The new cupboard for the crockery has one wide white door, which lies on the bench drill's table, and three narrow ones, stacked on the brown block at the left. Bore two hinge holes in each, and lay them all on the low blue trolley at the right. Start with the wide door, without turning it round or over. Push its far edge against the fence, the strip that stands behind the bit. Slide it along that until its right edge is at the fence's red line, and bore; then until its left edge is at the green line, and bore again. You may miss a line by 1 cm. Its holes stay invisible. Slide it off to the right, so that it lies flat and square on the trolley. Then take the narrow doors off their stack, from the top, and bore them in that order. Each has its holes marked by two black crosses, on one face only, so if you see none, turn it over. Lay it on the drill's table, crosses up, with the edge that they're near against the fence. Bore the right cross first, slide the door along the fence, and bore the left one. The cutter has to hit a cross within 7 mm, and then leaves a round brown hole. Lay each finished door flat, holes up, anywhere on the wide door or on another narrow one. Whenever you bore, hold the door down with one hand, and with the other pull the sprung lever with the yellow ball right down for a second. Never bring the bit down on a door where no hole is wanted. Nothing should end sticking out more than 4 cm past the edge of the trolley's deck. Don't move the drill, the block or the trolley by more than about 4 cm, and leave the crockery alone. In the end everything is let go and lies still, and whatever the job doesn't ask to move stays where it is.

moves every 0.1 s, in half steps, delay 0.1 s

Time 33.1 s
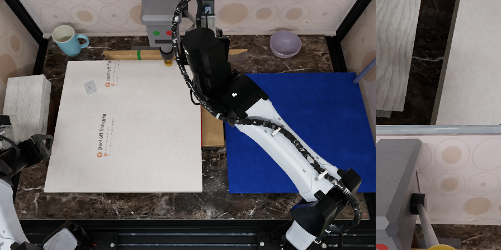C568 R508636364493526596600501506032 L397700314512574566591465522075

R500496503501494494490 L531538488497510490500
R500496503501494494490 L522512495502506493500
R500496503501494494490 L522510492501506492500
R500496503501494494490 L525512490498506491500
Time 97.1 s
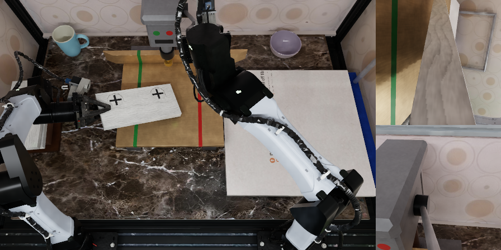C568 R508634365489526596599500511032 L445692338593529521527404511018

L504478505506498488490
L504484505505498491490
L501490502
L500494500
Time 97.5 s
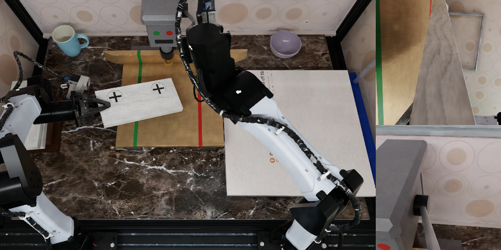C568 R508634365489526596599500511032 L445689339595523523522403508018

hold
L501500494
L501502494
L501502494
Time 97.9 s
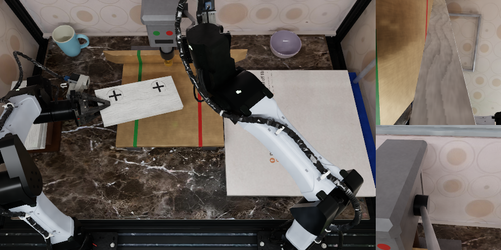C568 R508634365489526596599500511032 L445688339595522523520402508018

L502500496
hold
hold
hold
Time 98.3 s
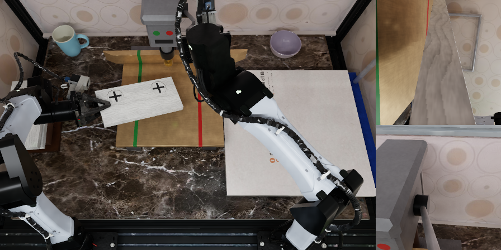C568 R508634365489526596599500511032 L445689339595522523520402509018

hold
hold
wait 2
L498526510
L497548518
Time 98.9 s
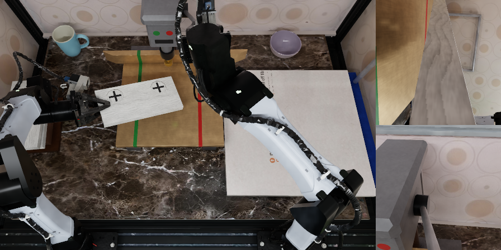C568 R508634365489527596599500511032 L445688339595522523520402508018

L496568527
L495586535
L496578552
L497560567
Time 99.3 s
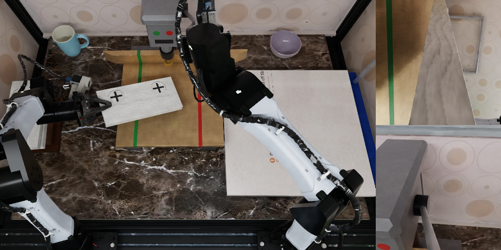C568 R508634365489527596599500511032 L445695342595522524520402508018

L500532585500502503490
L498516599
L496512603
L497514601
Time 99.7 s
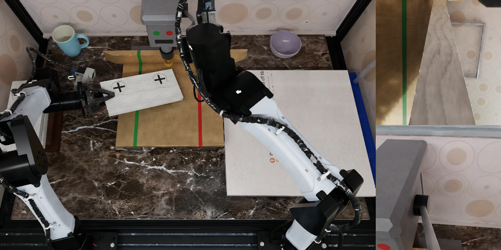C568 R508634365489527596599500511032 L445698354595521523520402507018

L484514598498494504490
L472516595501488504490
L464518589508482507490
L458516594519480510490
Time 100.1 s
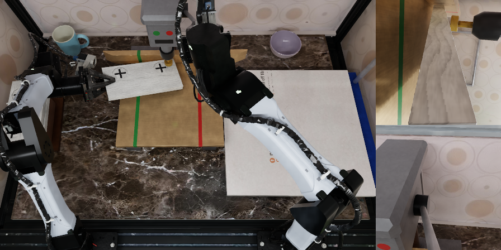C568 R508634365489527596599500511032 L444697365595520523518402511018

L453514600526476513490
L449514603531476513490
L460520587536480519514
L467522570539484525514
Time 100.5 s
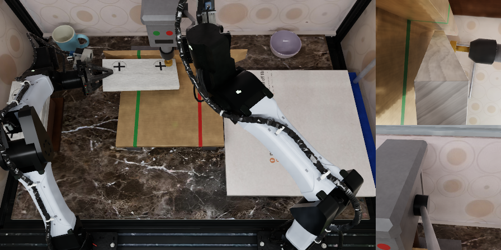C568 R508634365489527596599499511032 L441698373593519530517402511018

L476530553539486533525
L485548538530488537514
L488560530530488543520
L491560528531488547513
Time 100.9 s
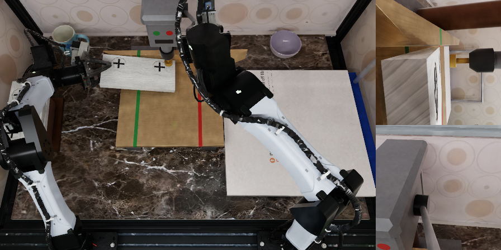C568 R508634365489527596599499511032 L440698377592519534522403496046

L496564524532488549521
L499558524533490550514
L503550523535492549521
L502538524537494549513
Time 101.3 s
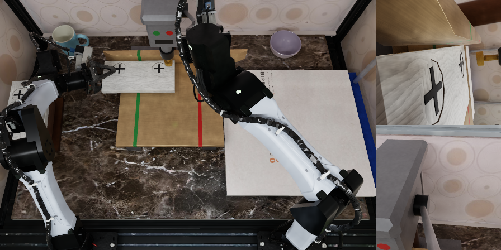C568 R508634365489527596599499511032 L441706376589528536534407489072

L500536523537494549517
L493548523533492550510
L468546521524484545506
L443538518518478542500
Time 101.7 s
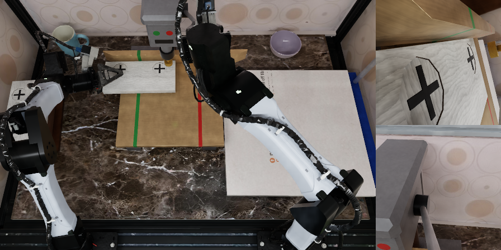C568 R508634365489527596599499511032 L445708375587533538544414475091

L413528514514470540500
L392520513514466540500
L398516511518454550500
L418516510522448562500
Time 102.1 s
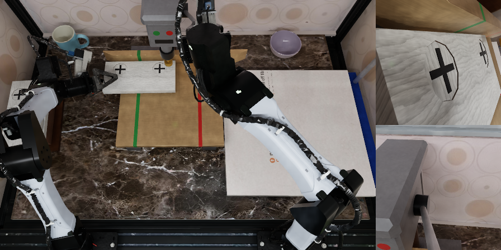C568 R508634365489527596599499511032 L437708372580538545553419475091

L448512512525442572469
L465500526530438579468
L466494535533432582481
L456492538534426580500
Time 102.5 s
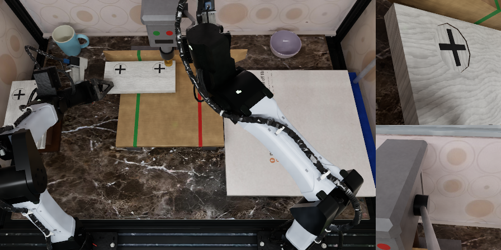C568 R508634365489527596599499511032 L437708367561551561575437479061

L443490538534426573500
L438484538532430564500
L436480539526444548500
L433478539522454534500
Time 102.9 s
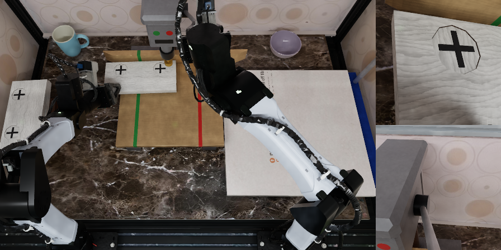C568 R508634365489527596599499511032 L439709366532558575592462490060

L437480536519464523500
L441484529516468520500
L449486526514472517500
L450488525513472516500
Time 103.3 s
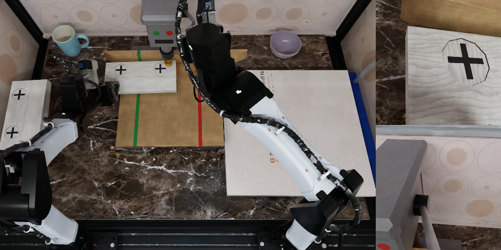C568 R508634365489527596599499511032 L437708368524557579595468494060

L455490521510476515500
L461494516509478514500
L468500511504482512500
L475504507502486509500
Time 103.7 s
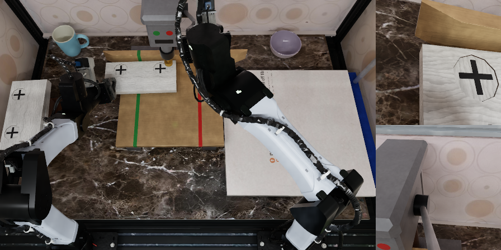C568 R508634365489527596599499511032 L434706370517553583596472498060

L483508504499490506500
L490510500498494504500
L494510499
L499512498
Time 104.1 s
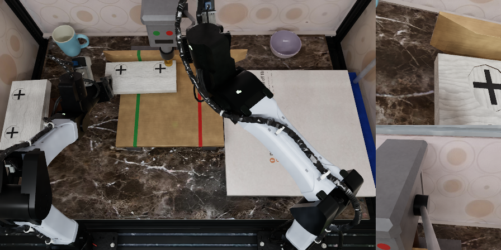C568 R508634365489527596599499511032 L431705371511552584597475503060

L502510499
L503510497
L503510497
L503508497
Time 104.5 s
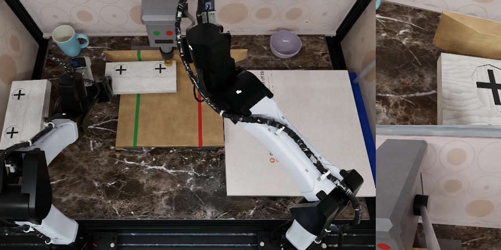C568 R508634365489527596599499511032 L431706371511553584597475503060

L502506499
hold
hold
hold
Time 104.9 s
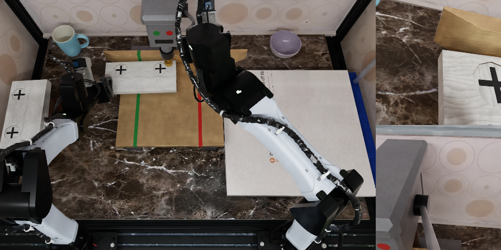C568 R508634365489527596599499511032 L431706371510553584597475503060

hold
L511510491
L521518485497502500500
L528516487
L537502495
L539502497
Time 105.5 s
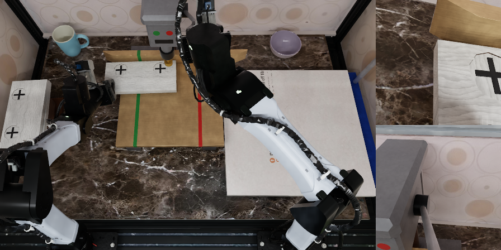C568 R508634365489527596599499511032 L434708370511554584597475503060

L534504498
L527504501
L525502505
L530502512
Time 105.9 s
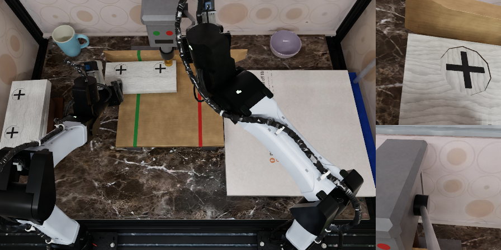C568 R508634365489527596599499511032 L439708369512554584597475502060

L538502515
L541504516
L537504511
L525504505
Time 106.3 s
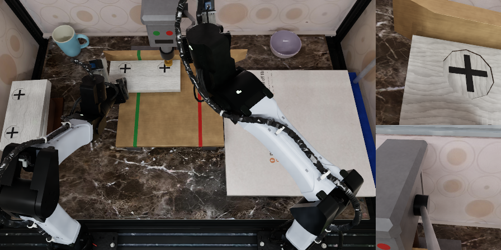C568 R508634365489527596599499511032 L443708371510553584597476504060

L518504503
L514504501
L514504501
L514504501
L514504501
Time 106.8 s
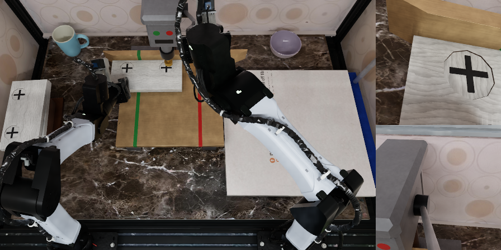C568 R508634365489526596599499511032 L444708372509553584597476504060

L514504501
L513504500
L513504500
L512502498499506498500
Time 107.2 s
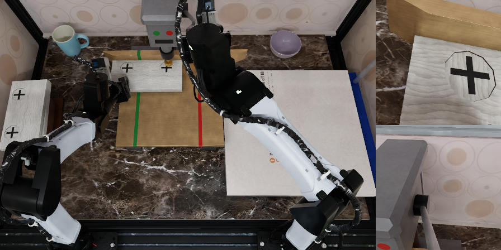C568 R508634365489526596599499511032 L444708372508554584597476506060

L512502498
L512502498
L512502498
L512502498
L512502498
L512502498
L512502498
L519502498
L526502500
L524502498
L516502497
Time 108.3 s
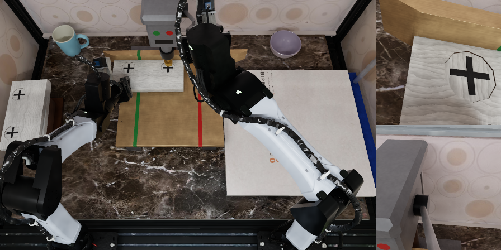C568 R508634365489526596599499511032 L446708372510554584597476504060

L499502496
L487502497
L487502497
L487502497
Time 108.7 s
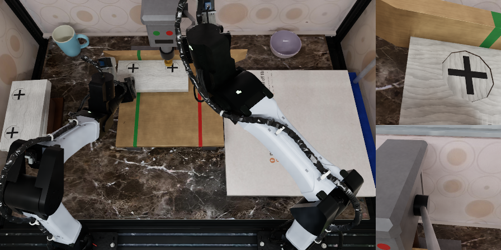C568 R508634365489526596599499511032 L449708372512554583597475502060

L487502497
L487502497
L490502498
L493502498
L493502498
L493502498
L493502498
L493502498
L495502497
L495502497
L495502497
L495502497
L495502497
L496502498
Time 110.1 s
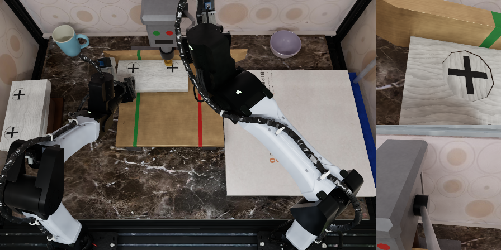C568 R508634365489526596599499511032 L449708372513554583597474502060

L496502498
L496502498
L496502498
L496502498
L496502498
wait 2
L477498485495498504500
L456496471489498506500
L475458463499500511500
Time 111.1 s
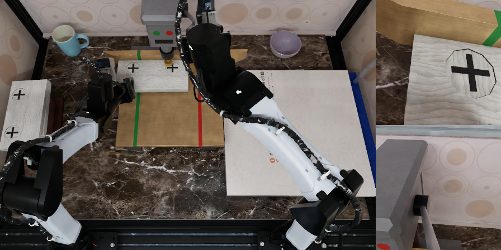C568 R508634365489526596599499511032 L447708371512555583597475503060

L507418464509504514500
L575422475515514519500
L625430492520524522500
L648456501520528528500
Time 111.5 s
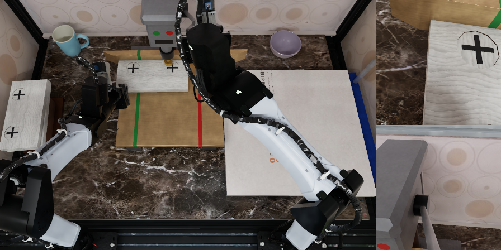C568 R508634365489526596599499511032 L448704363509559580599483502060

L646466508518526529500
L637464523520520530500
L635464530521518532500
L637456546524514532500
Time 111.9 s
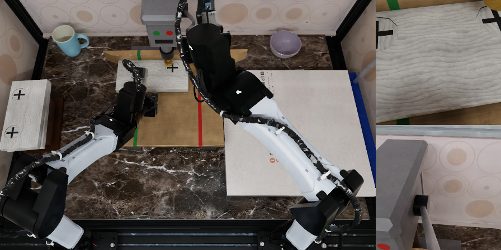C568 R508634365489526596599499511032 L471705359512561579599501484060

L642448560526512533500
L646448569530508524500
L648454571533508515500
L592492547523502507500
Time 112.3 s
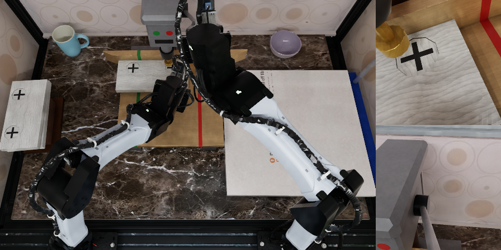C568 R508634365489526596599499511032 L493703365510557582595519475060

L539526525514498504500
L510516515510496500500
L506494521513496494500
L513484523514496491500
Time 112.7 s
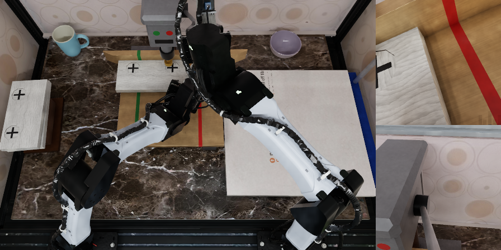C568 R508634365489526596599499511032 L499708367508557582593526473060

L516484520514498491500
L518484519514498491500
L518484519512498490500
L518484516512500490500
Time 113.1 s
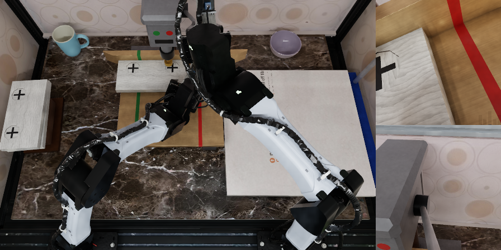C568 R508634365489526596599499511032 L499708368507555583593527475060

L517484512509500492500
L515486509507500492500
L512486506505500493500
L509486505
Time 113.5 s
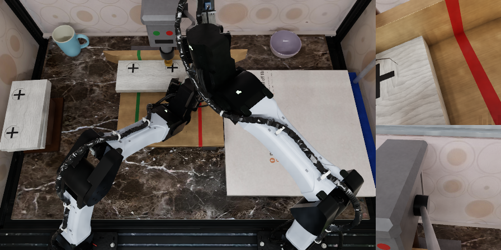C568 R508634365489526596599499511032 L500708369507553585594526476060

L507486505
L505486503
L504490502
L503494500
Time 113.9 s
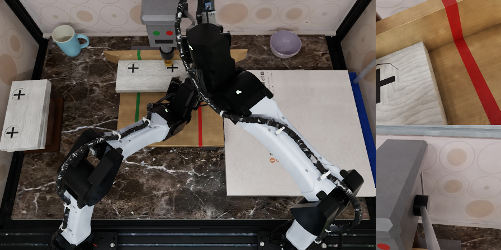C568 R508634365489526596599499511032 L500707370508551585594525477060

hold
hold
hold
hold
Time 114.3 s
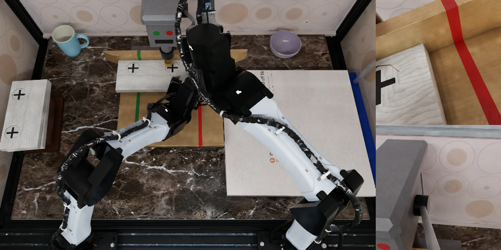C568 R508634365489526596599499511032 L501707370508551586594524477060

hold
L486498499500498500500
L472498497498496501500
L453500497498492501500
L438500494498490501500
L424496495501490502500
L417490496501490502500
L432490496
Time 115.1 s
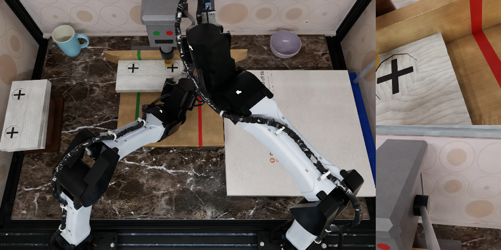C568 R508634365489526596599499511032 L495708370505552586595524480060

L445490496
L461490496
L471490496
L473490496
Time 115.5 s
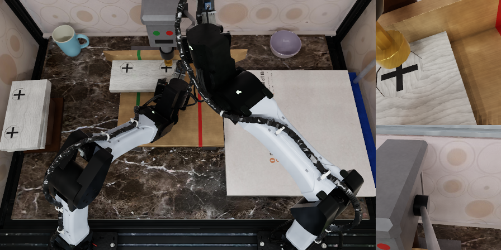C568 R508634365489526596599499511032 L490708370504551586596523482060

L473490496
L469496494498498504500
L467500491497496505500
L501490492496502498500
L536478491497506493500
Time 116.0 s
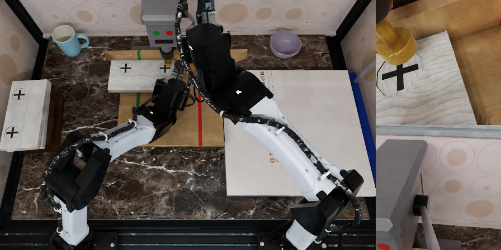C568 R508634365489526596599499511032 L489708369504552586596523482060

L515450480498508481500
L487422472500508469500
L435438465497504464500
L397462468493498462500
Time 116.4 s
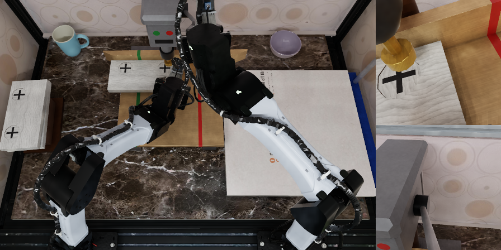C568 R508634365489526596599499511032 L489702367510551585597515479060

L374496481488492463500
L378516486485492466500
L387512494488494466500
L393500502492496465500
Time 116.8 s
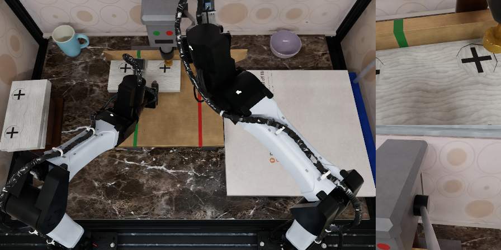C568 R508634365489526596599499511032 L465700365511554584599499488060

L392484513499494464500
L390476520504492466500
L398492526504490471500
L407512532504490476500
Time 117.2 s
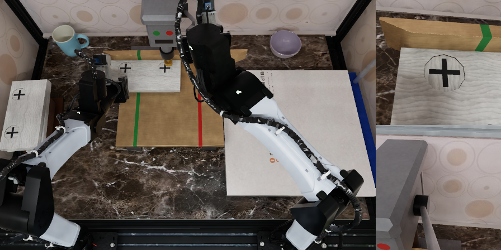C568 R508634365489526596599499511032 L443698368509554584599484499060

L459542526499496483500
L502576519494504489500
L526566510492508493500
L527540504496510495500
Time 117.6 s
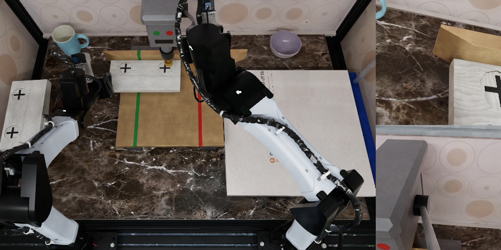C568 R508634365489526596599499511032 L432704372507554584597478506060

L518514501499508496500
L516508500502506496500
L514510499499504496500
L512512498
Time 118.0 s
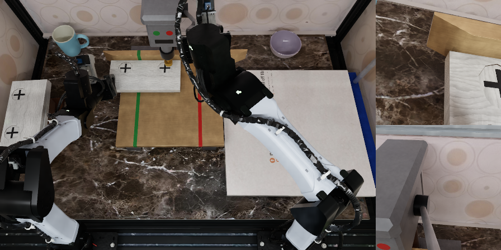C568 R508634365489526596599499511032 L433705373509554584597477504060

L510514497
L509516495
L506514495
L503510497
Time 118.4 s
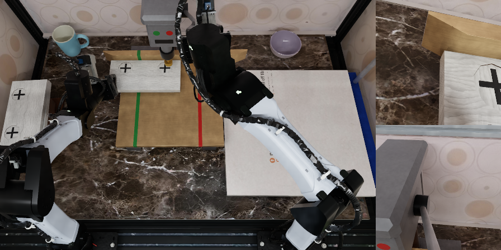C568 R508634365489526596599499511032 L435706373511554584597475503060

hold
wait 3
L509504498
L520512496
L530512496
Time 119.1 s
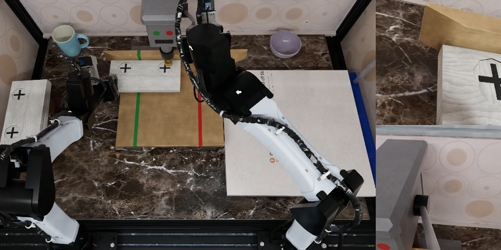C568 R508634365489526596599499511032 L436707372512554583597475502060

L533510496
L524502498
L518502501
L514502501500494503500
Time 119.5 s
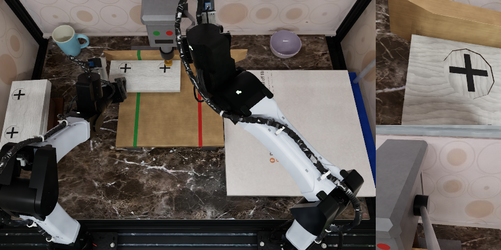C568 R508634365489526596599499511032 L442708372514554583597474501060

L517502502
L521502501
L525502503
L520502502
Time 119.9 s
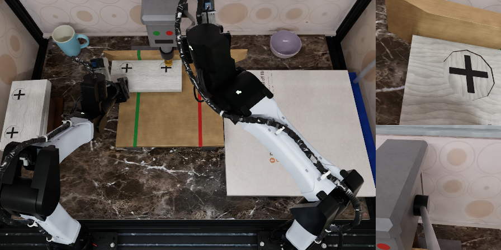C568 R508634365489526596599499511032 L444708372511554584597475503060

L514502501
L511502501
L511502501
L511502501
L511502501
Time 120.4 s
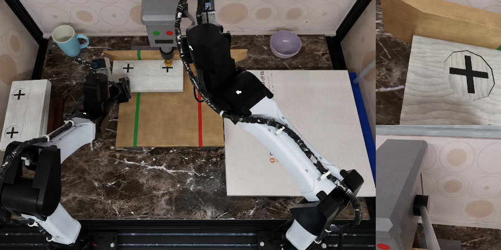C568 R508634365489526596599499511032 L445708372510553584597475504060

L510502502
L508502501
L507502499
L506502501
